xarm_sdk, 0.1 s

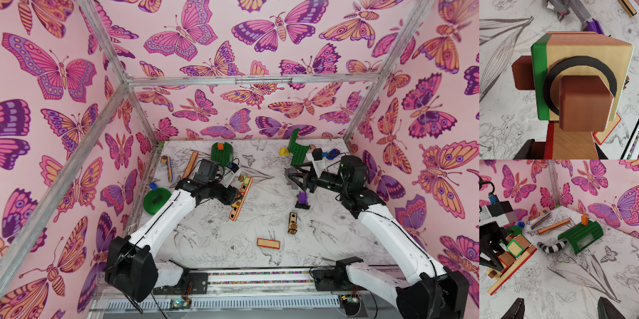R 310 -130 290, 54 80 -25, 79 -59 -17, 58. L 281 85 184, 25 -66 -70, -69 -63 35, 43. Camera -105 73 888, 62 0 -78, -2 -100 -1
right.set_servo_cartesian([310.4, -129.9, 290.4, -146.5, -72.4, 21.0])
right.set_gripper_position(523)
left.set_servo_cartesian([280.5, 85.1, 184.4, 153.4, -38.0, -30.4])
left.set_gripper_position(383)

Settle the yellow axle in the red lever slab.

right.set_servo_cartesian([296.8, -101.7, 294.8, -151.9, -83.0, 39.4])
right.set_gripper_position(517)
left.set_servo_cartesian([285.7, 59.2, 230.9, 150.6, -54.9, -36.2])
left.set_gripper_position(0)
